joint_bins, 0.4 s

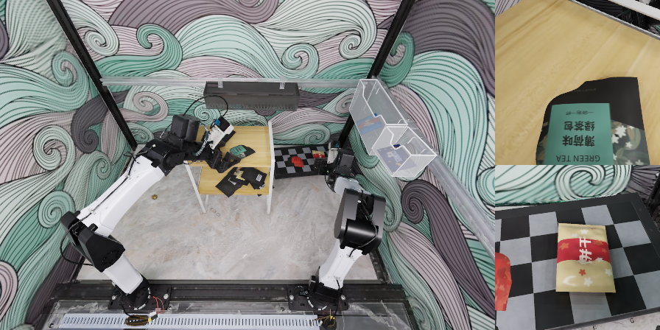R joints -16 106 67 7 -10 -6, 507 -418 138, 85 -6 -52, -7 -100 0, 84. L joints -32 97 106 -42 22 12, 370 -2 349, 47 -72 -51, -83 -56 3, 89. Camera -133 -61 873, 65 0 -76, 0 -100 0

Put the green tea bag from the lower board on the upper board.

128 128 128 128 128 128 240 133 127 167 101 135 127 255
